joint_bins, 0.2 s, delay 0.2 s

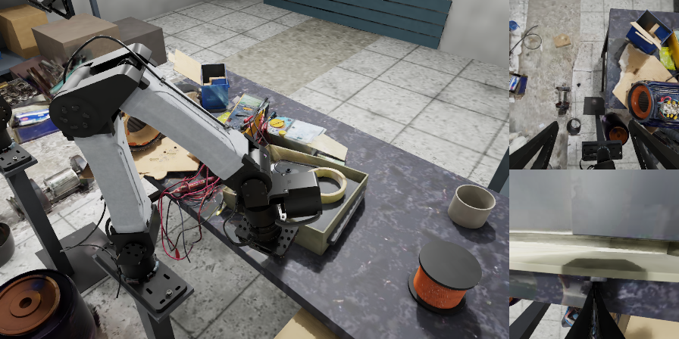R joints -48 85 41 -37 -11 -56, 194 -469 14, 25 2 -97, 14 -99 2, 4. L joints 12 78 97 -83 7 11, 279 341 293, 45 -2 -89, -1 -100 2, 95. Camera -205 -760 635, 59 50 -64, 64 -76 0

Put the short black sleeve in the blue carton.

128 107 128 128 128 128 0 128 128 128 128 128 128 255
